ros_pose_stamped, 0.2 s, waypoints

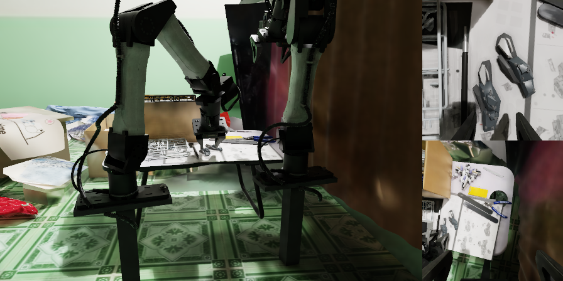R 281 -269 302, 49 1 -87, -1 -100 -1, 94. L 247 -52 36, 48 -9 -87, -13 -99 4, 43. Camera -696 211 315, 93 -27 -26, -28 -96 -1
right_pose: {position: {x: 0.2809, y: -0.2694, z: 0.3023}, orientation: {x: -0.968, y: 0.005, z: -0.251, w: 0.005}}
right_gripper: {position: 0.0940}
left_pose: {position: {x: 0.2473, y: -0.0519, z: 0.0365}, orientation: {x: 0.965, y: -0.057, z: 0.252, w: 0.033}}
left_gripper: {position: 0.0431}

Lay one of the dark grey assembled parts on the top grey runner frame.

left_pose: {position: {x: 0.2452, y: -0.0486, z: 0.0270}, orientation: {x: 0.968, y: -0.069, z: 0.242, w: 0.021}}
left_gripper: {position: 0.0428}
